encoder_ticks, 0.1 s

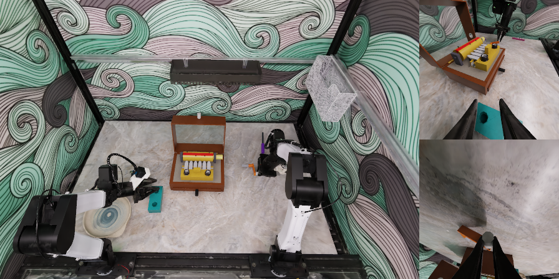R joints -4 111 73 -44 -15 87, 378 -289 38, 15 24 -96, -99 1 -15, 15. L joints 2 82 23 11 59 43, 274 166 102, 38 -85 -36, -92 -40 0, 38. Camera -172 -52 900, 66 0 -75, 0 -100 1
2004,3316,2877,1547,1879,3033,15,2074,2977,2314,2176,2725,2538,38

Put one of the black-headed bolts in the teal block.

2001,3351,2873,1491,1888,3040,0,2074,2977,2314,2176,2725,2538,38
